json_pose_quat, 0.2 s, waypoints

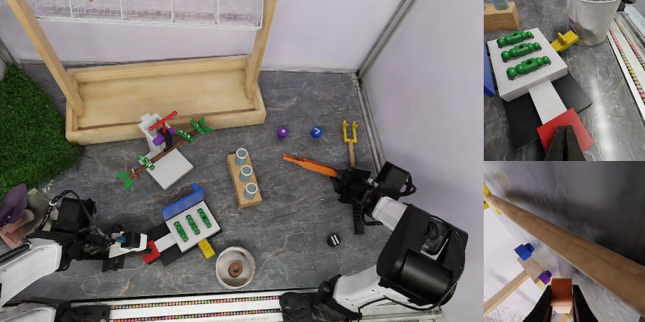R 352 -402 31, 72 25 -64, -69 26 -68, 20. L 154 129 36, -2 -85 -52, -100 2 0, 0. Camera 5 -6 865, 42 -13 -90, -6 -99 11
{"right": {"position": [0.352, -0.402, 0.031], "rotation": [0.393, -0.589, 0.689, -0.155], "gripper": 0.020}, "left": {"position": [0.154, 0.129, 0.036], "rotation": [0.348, 0.610, -0.624, 0.344], "gripper": 0.000}}

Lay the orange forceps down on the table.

{"right": {"rotation": [0.392, -0.589, 0.689, -0.154], "gripper": 0.000}, "left": {"position": [0.154, 0.131, 0.032], "rotation": [0.340, 0.616, -0.625, 0.338]}}
